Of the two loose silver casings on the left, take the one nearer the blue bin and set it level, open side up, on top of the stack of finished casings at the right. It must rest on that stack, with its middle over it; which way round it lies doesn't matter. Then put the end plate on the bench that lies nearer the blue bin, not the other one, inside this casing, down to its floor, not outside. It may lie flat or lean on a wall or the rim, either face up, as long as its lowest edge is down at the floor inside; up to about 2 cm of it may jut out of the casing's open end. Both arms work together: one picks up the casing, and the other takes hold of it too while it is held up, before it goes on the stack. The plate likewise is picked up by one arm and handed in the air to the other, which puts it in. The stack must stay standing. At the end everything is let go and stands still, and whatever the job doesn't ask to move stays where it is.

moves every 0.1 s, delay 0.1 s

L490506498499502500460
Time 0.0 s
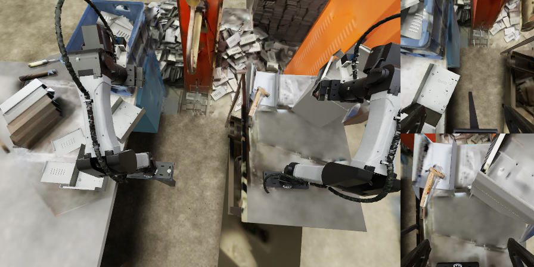C570 R612638341502591541600501494093 L433639353504588547600500492084

L480513497498504500460
L471520495497507500468
L468522494498510500488
L469522494498514500494
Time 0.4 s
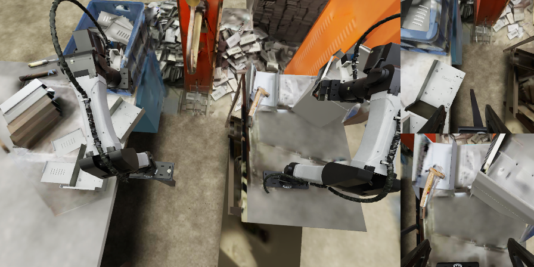C570 R612638341502591541600501494093 L422646351504590543600500492043

L483514497500513500500
L483515499500514500500
L480518498499514500500
L471523496498513499500
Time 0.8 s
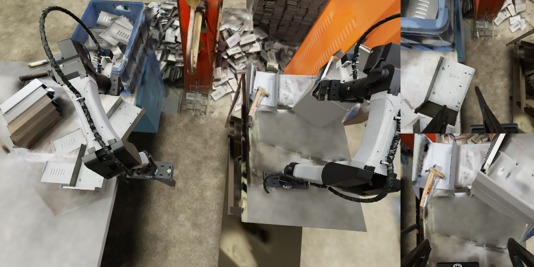C570 R612638341502591541600501494093 L415650349506591542599501484043

L480518498498511499500
L482518498499513499500
L480518497500513499500
L471522494499513498500
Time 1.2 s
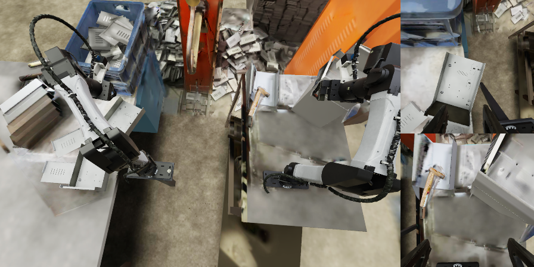C570 R612638341502591541600501494093 L406656348508592538597501477043

L479518496499510498500
L481518497499512498500
L480518497499512498500
L472522494498512498500
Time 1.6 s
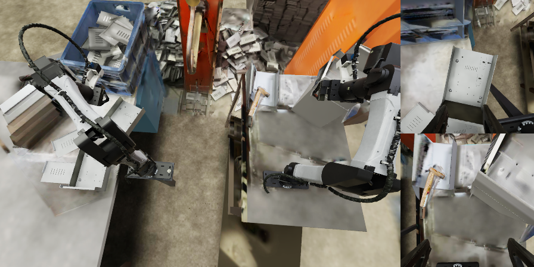C570 R612638341502591541600501494093 L395664345512594533595499469043

L480516497499510498500
L481515499500511498500
L480515500501511499500
L473521499501511499500
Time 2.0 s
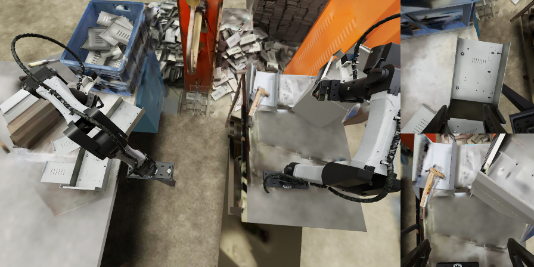C570 R612638341502591541600501494093 L386672344514594529592498461043

L481517500501508498500
L487521504501508499500
L490524508502507499500
L490530508501507499500
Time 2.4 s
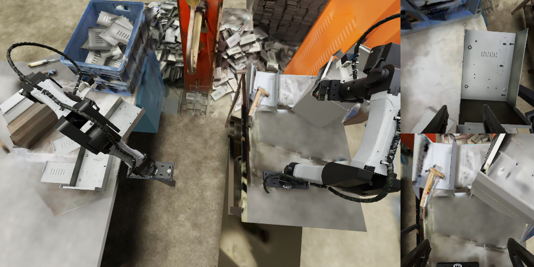C570 R612638341502591541600501494093 L380677345514595529590499456043

L494529505499505497500
L499527504499504497500
L502522504500502498500
L505521504500502498500
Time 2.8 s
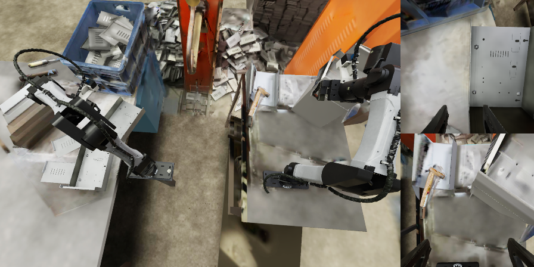C570 R612638341502591541600501494093 L378686347516595528588499453043

L505519504500502497500
L504516504499501497500
L506514503499501497500
L508513502499501496500
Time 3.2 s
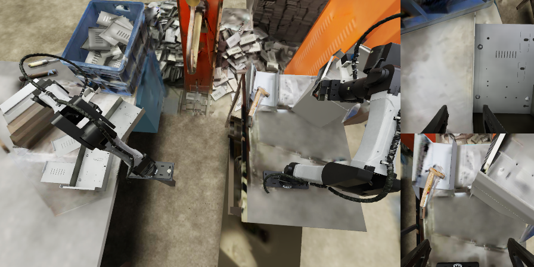C570 R612638341502591541600501494093 L377690348515595529588501453043

L508513501498501496500
L508513502498500496500
L509514502498500496500
L509512500498500495500
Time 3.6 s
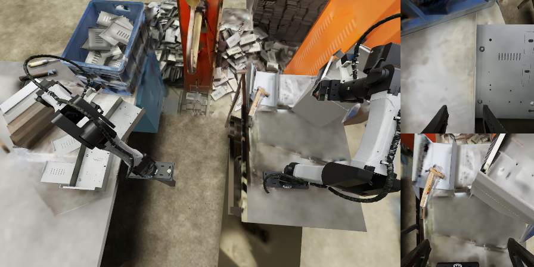C570 R612638341502591541600501494093 L378693349514595529588501452043

L507509498498500495500
L506506497498499496500
L507505497498499496500
L508505497498500495500
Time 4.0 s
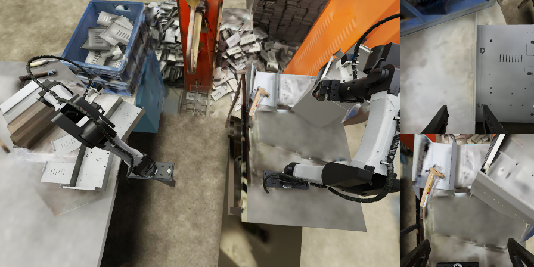C570 R612638341502591541600501494093 L378694350514595529588501452043

L508504496498500495500
L508504496498500495500
L508504496498500495500
L508504496498500495500
L508504497498500495500
L508504497498500495500
L507503497498500496500
L507502497499500496500
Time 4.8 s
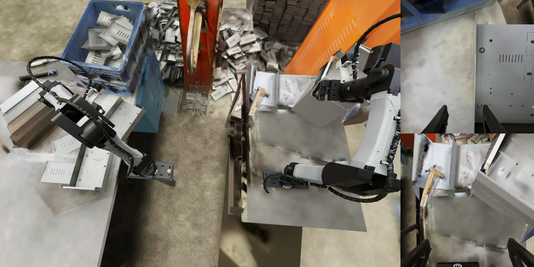C570 R612638341502591541600501494093 L378694350515595528588500452043

L506501497499500497500
L507501497499500497500
L507501498499500497500
L506501498499500497500
L506501498499500497500
L506501498499500497500
L506501498499500497500
L506501498499500497500
L506501498499500497500
L505500498499500497500
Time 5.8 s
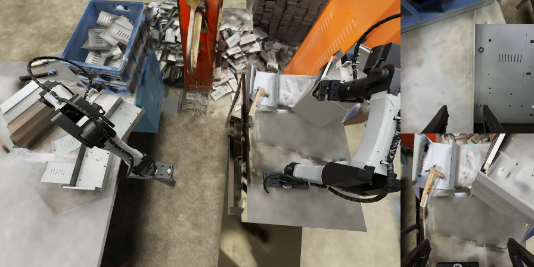C570 R612638341502591541600501494093 L379695349516595528588499452043

L504500499
L503500499
L502500500
L502500501
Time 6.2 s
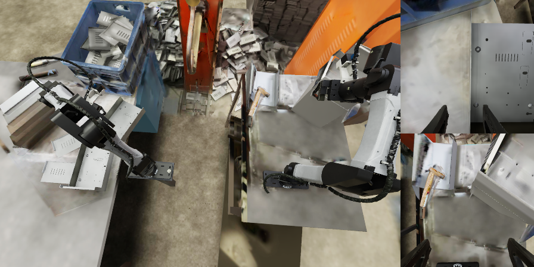C570 R612638341502591541600501494093 L379695349517595527588498452043

hold
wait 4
L503507501
L505514502500501499500
L505520503
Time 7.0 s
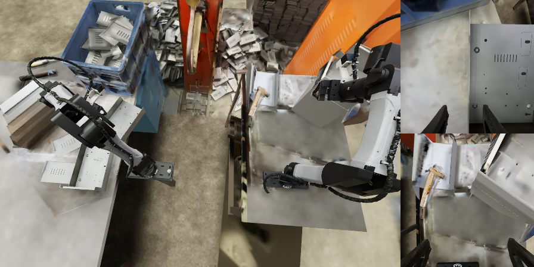C570 R612638341502591541600501494093 L381697348520595526587495452043

L502521505501502501500
L498515506502501502500
L496511507503501503500
L495510508503500504500
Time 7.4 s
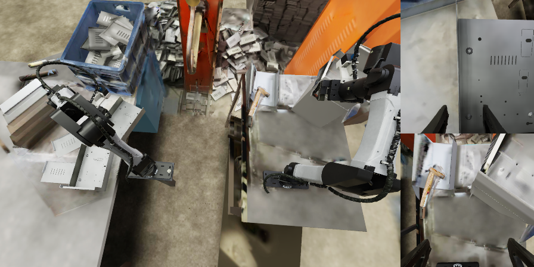C570 R612638341502591541600501494093 L383703349521595525587494451043

L496510508503500503500
L496509507502500503500
L495509506502500502500
L496508506502500502500
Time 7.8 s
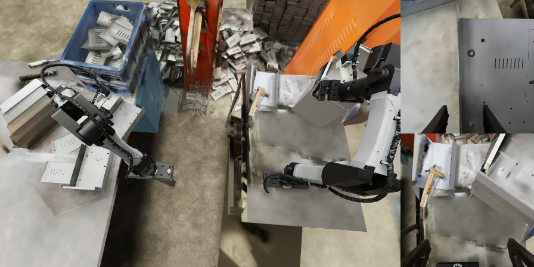C570 R612638341502591541600501494093 L383705350520595525587494451043

L496509505502500502500
L497507505502500502500
L497505505502500502460
L496502505502500502460
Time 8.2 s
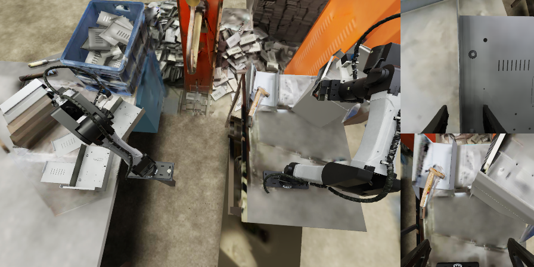C570 R612638341502591541600501494093 L383707350520595525587494451020

L496501504502500502480
L498501502
L498501502
L498501502
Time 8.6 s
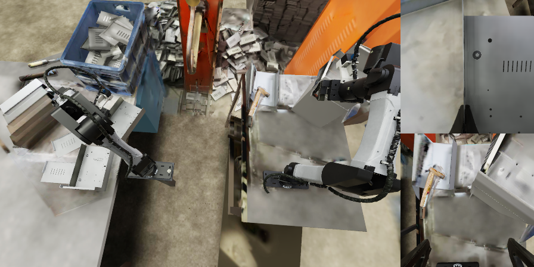C570 R612638341502591541600501494093 L383707350520595526587495451003

L498501502
L498501502
L498501502
L498501502
L499501502
L498501502
L499501501
R488500495502496501460 L502488501
R477499490503493502460 L504475501
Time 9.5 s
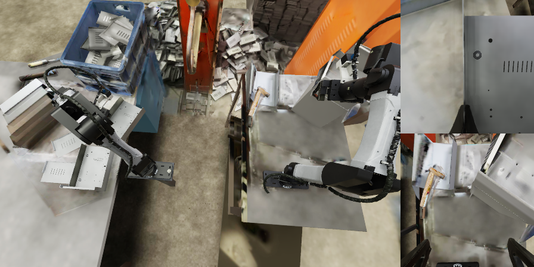C570 R611639340501591540600501495065 L383707350520595526587496451003

R464498485506489503468 L510462499501499500498
R457494483508486504488 L516450496501498498498
R454493483509486505494 L520438492501496497498
R467495490507490505500 L515444493502496498498
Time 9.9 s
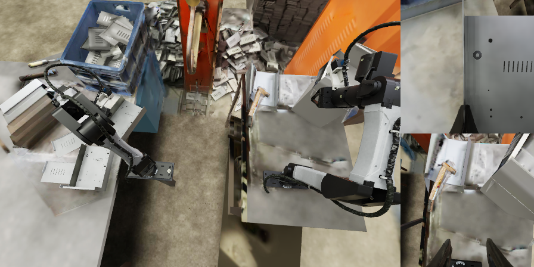C570 R599638334493589546599503510043 L386700350520595526587494451003

R467497491506490505500 L525456488502494495498
R465498490506490506500 L536469483502492491498
R456497487507487506500 L547476479502491487498
R468495490507491506500 L540478483502492489498
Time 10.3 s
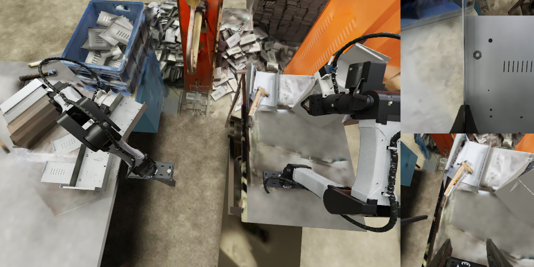C570 R587638329483586548597506524043 L394695345523593527590490457003

R469494491507492506500 L540477489504494491498
R468495491506491506500 L542476493507495494498
R460496489507488506500 L549476493509495494498
R471495492506492505500 L540476497509495495498
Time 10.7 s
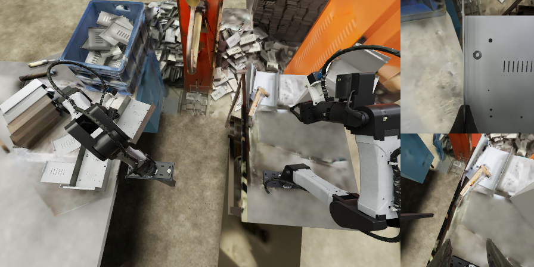C570 R578637324473583549593509535043 L405693342526592529590487459003

R473495493507494505500 L537475501510495496498
R471494494507494505500 L538477502510495497498
R464495491508491505500 L545477501511496498498
R473494495507494504500 L537477501510496497498
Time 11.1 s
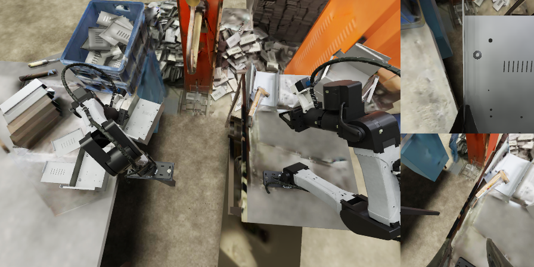C570 R566637318462579548586511550043 L419690340526590535591490460003

R475493497508495505500 L535476502509495497498
R473493497508495505500 L536477503508495498498
R466493494509492506500 L542478501508495498498
R474492497508495505500 L533480500507495499498
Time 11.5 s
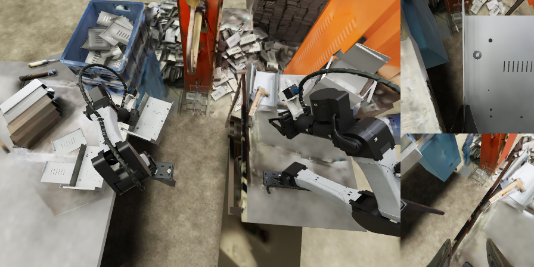C570 R557637313453575547579511561043 L433687339528588539590491458003

R475490499508496506500 L528480499505493500498
R473490499509495506500 L528481500504492502498
R466491495509491507500 L534479499504493503498
R473491498508494506500 L526480500504492502498
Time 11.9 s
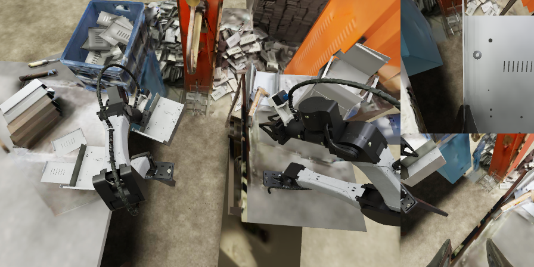C570 R548637310446571545571510570043 L446684337527588539589492456003

R473489499508494507500 L522479500503490502498
R470488498509493507500 L523479500502489503498
R465489496509491507500 L530475500503491504498
R472490498508493507500 L523471504505491502498
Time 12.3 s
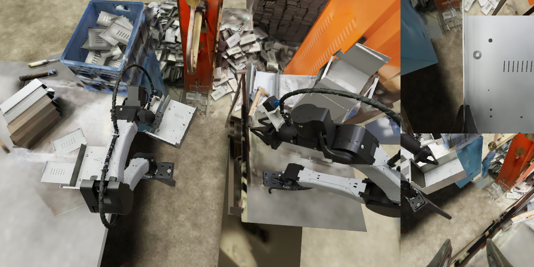C570 R541635306439566543564509577043 L455685334523592533589493455003

R471489499508493507500 L522467508505488502498
R468489497508491507500 L524467508504488502498
R462489494509488507500 L533467506503490503498
R470489496508491507500 L525470506504490501498
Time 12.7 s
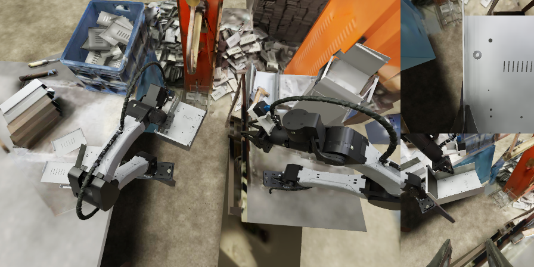C570 R532635304432562539556508583043 L466681332518594529590496456003

R466489494509489507500 L522470507504489501498
R461487492510487509500 L523470506503489501498
R458488491510486508500 L525469506503491501498
R456495493509486508500 L522471506503493499498
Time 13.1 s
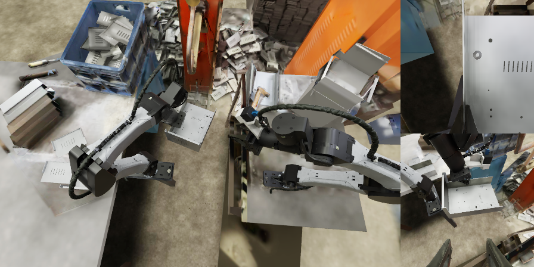C570 R523635301426558535545504589043 L475678331512596524591499459003

R454498496509487508500 L513474507504493498498
R454501496508488508500 L508476507505493499498
R463498497507490508500 L506478507506495498498
R470497499505493508500 L505478508507496498498
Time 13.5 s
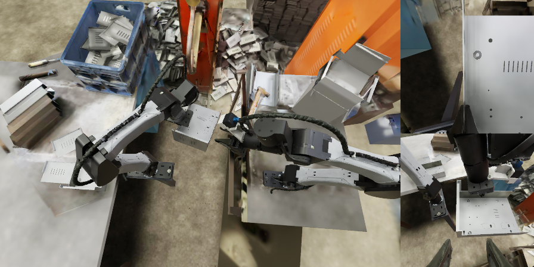C570 R511640300422555529536501593043 L479676330509597521593500462003

R475497501505495508500 L503479510507497497498
R477499501504496507500 L503479511507497496498
R479502501503497505500 L503479511508498496498
R482500500503497505500 L503479511508498496498
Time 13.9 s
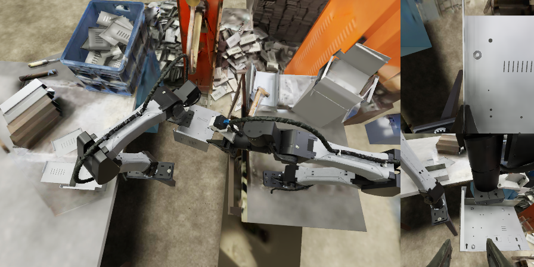C570 R506642301419552528533500594043 L479676329508598520593500463003

R485497500503497505500 L503479511508498496498
R487497500502497505500 L503479511508498496498
R488498500502498504500 L503479511508498496498
R488500500502498503500 L503479511508498496498
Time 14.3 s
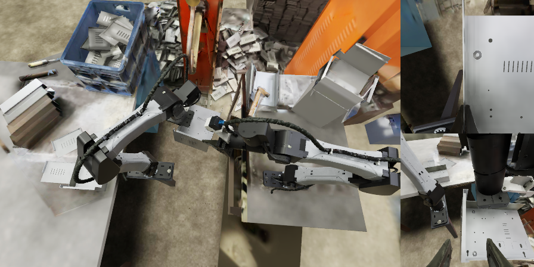C570 R503643301418550528532500595043 L479676329508598520593500463003

R489502501502498503500 L503479511508498496498
R491500500502499503500 L503479511508498496498
R493498499502499503500 L503479512508498496498
R494495499502499503500 L503481510508498496498
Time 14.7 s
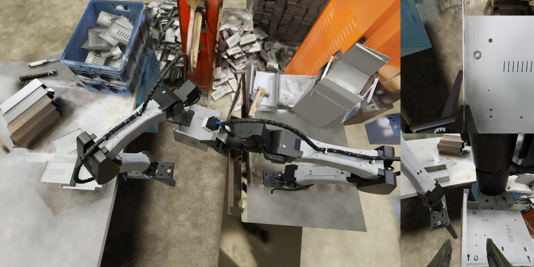C570 R502645302418550528532500595043 L480674330509597522593499463003

R495495499502499503500 L501487507506499497498
R495496499501498503500 L500491505505499498498
R495496499501498503500 L500491504504499498498
R495496499501499502500 L501491504504499498498
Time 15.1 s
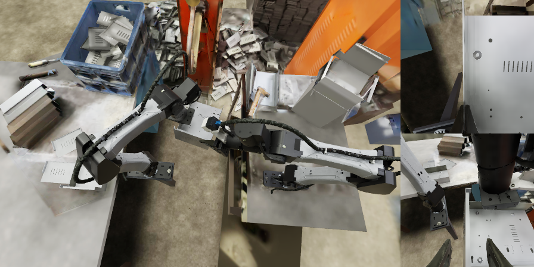C570 R502645302418550527532500595043 L480674331509597523593500464003

R496496499 L501491504504499498498
R496496500 L500491504504499498498
R496496499502499503500 L500491505504499498498
R496495499502499503500 L500491505504499498498
R496496499501499502500 L501491504504499498498
R496495499501499502500 L501491504504500498498
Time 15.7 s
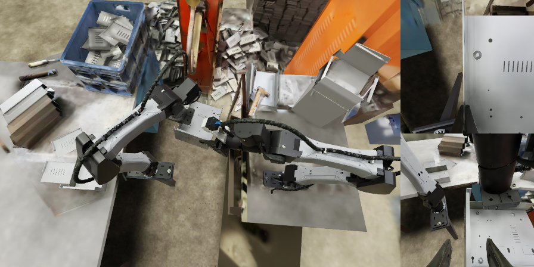C570 R501645302418550527532500595043 L480674331509597523593500464003

R496495499501499502500 L501491504504500498498
R492500500501499504500 L500491504504499498498
R487505500500499505500 L500491504504500498498
R483511501499500505500 L500491504504499498498
R482512501499500505500 L500491504504500498498
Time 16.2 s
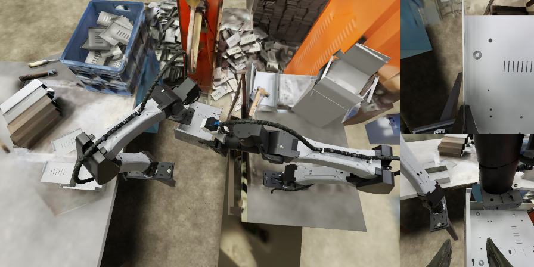C570 R500648302418550527532500595043 L480674331509597523593500464003

R485504500499500506500 L501491504504500498498
R487500500500499506500 L501491504504500498498
R488497501500499506500 L501491504504500498498
R488500501500499505500 L500491504504500498498
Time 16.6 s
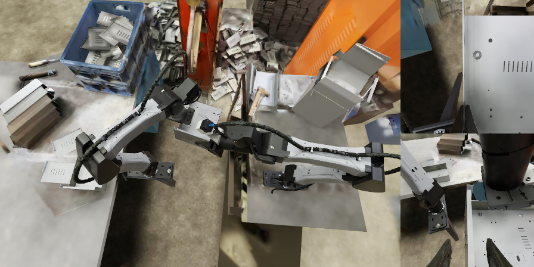C570 R497651303417549527531501595043 L480674331509597523593500464003

R490502500500500504500 L500491504504500498498
R491503501500500504500 L501492504504500498498
R491502501500500504500 L501492503504500498498
R490502501500500504500 L501492503504500498498
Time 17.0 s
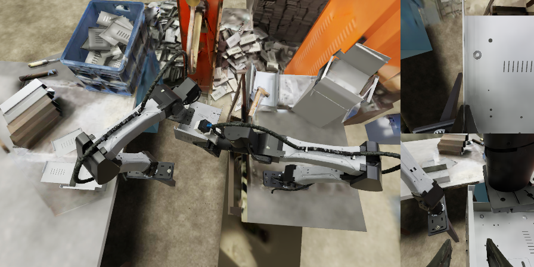C570 R495654303417549527531502595043 L480673331509597523593500464003

R491500500500500504500 L501492504504500498498
R493498500500500503500 L500492504504499498498
R495496499500500503500 L500492504504500498498
R495496499500500503460 L501492503504500498498
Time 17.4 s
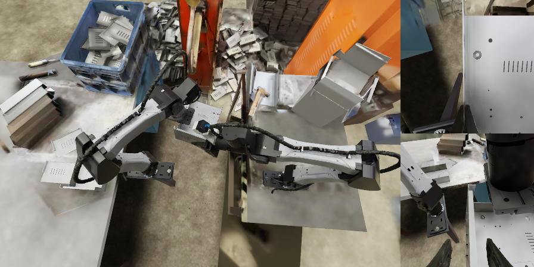C570 R494655303417549527532502595032 L480673331509597523593500464003

R495495499500499503460 L501492503504500498498
R495495499500499503479 L501492503504500498498
R495495499501499503500 L500493503503499498498
R496496499502499502500 L501493503503499498498
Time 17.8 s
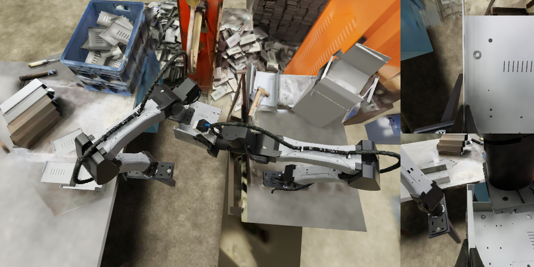C570 R494655303416548526533505594003 L480673331509596525593501463003

R496496499503499502500 L501495502
R496497499503498502499 L501496502
R496497499503498502499 L501496502
R496497499503498502499 L501496502
R496497499503498502499 L502496502
R496497499503499502499 L502496501
R497497499503499502499 L502496502
R497497499503499502499 L501496502
R496497499503498502499 L501496502
R496497499503498501499 L502496502
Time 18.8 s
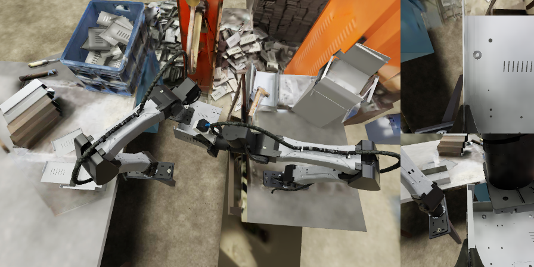C570 R494654303416548526532504595002 L479672331509596526593501463003

R496497499503498501499 L501496502
R497497499503498501499 L501496502
R497497499503498501499 L501496502
R497497499503499501499 L501496502
R497497499503499501499 L501496502
R497497499503499501499 L501496502
R496497499503498501499 L501496502
R497497499502498501499 L501497502
R497497498502498501499 L501498501
R497498499 L502498501500499498540
R497498499 L502498501500499498540
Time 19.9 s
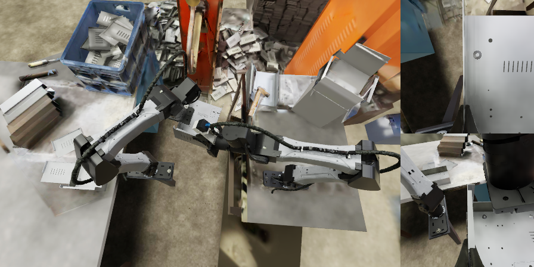C570 R494655303417549526532504595002 L480671332511596527593499464016

R496495500502499502499 L500501500500500500526
R494481502504500507499 L495511497497501504500
R491470503506500511499 L493516495495501506500
R489467504507500512499 L493516495495502507500
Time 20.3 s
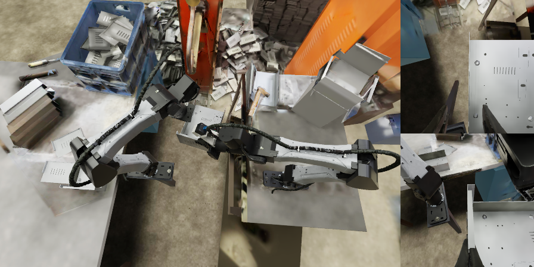C570 R495662302421557523532505595002 L482667333516594531594495466042

R489467504507500512499 L493516495495502507500
R489467504507500512499 L493516495495502507500
R489467504507500512499 L493516495495502507500
R489467504507500512499 L493516495495502507500
R489467504507500512499 L493516495495502507500
R490468504506500512499 L493516495496502507500
R491470505506500511499 L493515495496502506500
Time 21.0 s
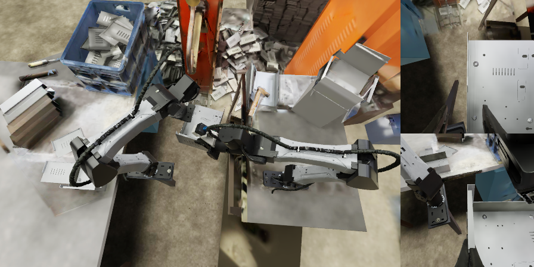C570 R495661302420555524531504595002 L482668333515594530594496465042

R493474504505500509499 L493512495497501505500
R495477503504500508499 L494508496497501504500
R496478503503500507499 L495508497497501504500
R496479503503500507499 L495508496498501504500
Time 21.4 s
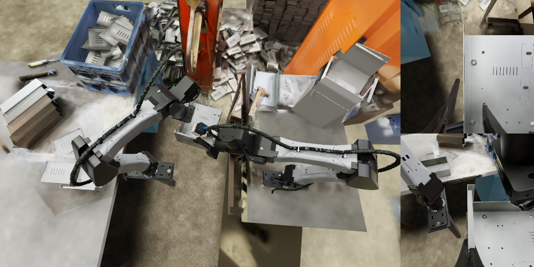C570 R494659302419553524531504595002 L481669333514595529594497465042

R496479503503500507499 L495508496498501504500
R496479503503500507499 L495507496498501504500
R496479503503500507499 L495507496498501504500
R496479503503500507499 L495507496498501504500
R496480503503500507499 L495507496498501504500
R497483502503500506499 L496507496498501504500
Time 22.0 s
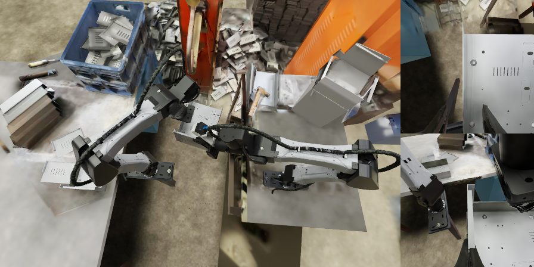C570 R494657302417549525531503595002 L481670332514595528594497466042

R497488502502500504499 L496507497498501504500
R498493502 L497506498499501503500
R499495502 L498504499
R499496502 L498503499
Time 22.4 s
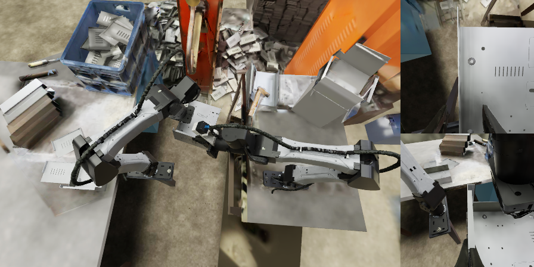C570 R493655302416548525530503595002 L480671332512595527594498465042

R499496502 L498502499
R499495501 L498503499
R499496501 L498503499
R499496502 L498502499
R499496502 L499502499
R499496502 L499502499
R499496501 L499502499
R499496501 L498502500
R499496501 L498502500
R499496502 L498501500
R499496502
R499496501
R498496501
R498496501
R499496501 L498489497502501500500
R499496501 L497476495503501498500
R499496501 L489464495505498494484
R498496501 L481454497507496491484
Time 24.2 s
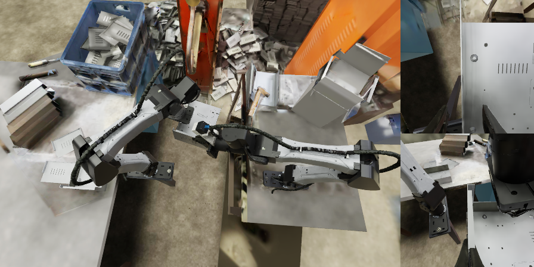C570 R493655302416548525530503595002 L479668331512595527594499465035

R498496501 L478457497507496491491
R498496500 L469475500504494492500
R499496501 L465493502500493493500
R499497501 L461504504498493494500
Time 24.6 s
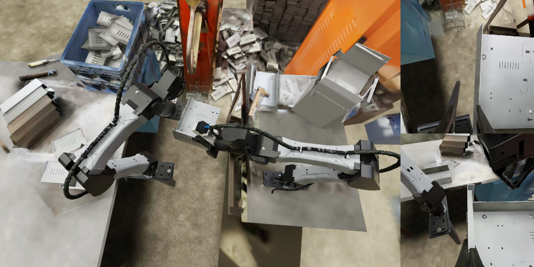C570 R493655302416547525530503595002 L469658332516592536596494474026

R499497501 L474506501497497495500
R499497500 L477506501498499494500
R499497501 L476506502499499493500
R499497501 L467507504500496493500
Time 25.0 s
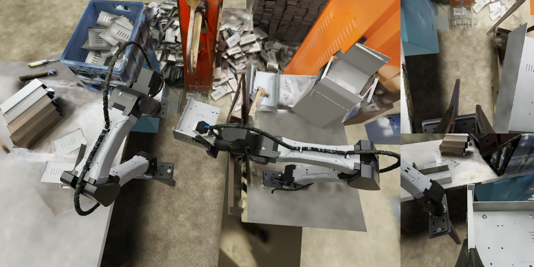C570 R493655302416547525530503595002 L456662333514593534598491485026

R499497501 L478502504501499494500
R503493501500503500499 L480502504502501494500
R507488502501505499499 L477503505502501494500
R511486503501508498499 L469506505502498494500
